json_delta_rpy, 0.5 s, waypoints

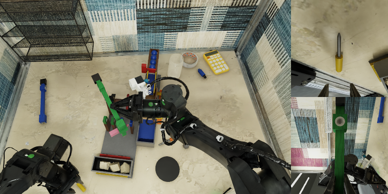R 301 41 267, 8 100 0, -1 0 -100, 14. L 101 202 61, -19 -31 -93, 73 -68 7, 34. Camera 19 -46 827, 49 -2 -87, -5 -100 -1

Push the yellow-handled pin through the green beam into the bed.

{"right": {"grip": 0.00}, "left": {"position": {"x": 7.7, "y": -11.5, "z": -28.4}, "rotation": {"roll": -2.0, "pitch": -4.8, "yaw": 1.2}, "grip": 0.36}}
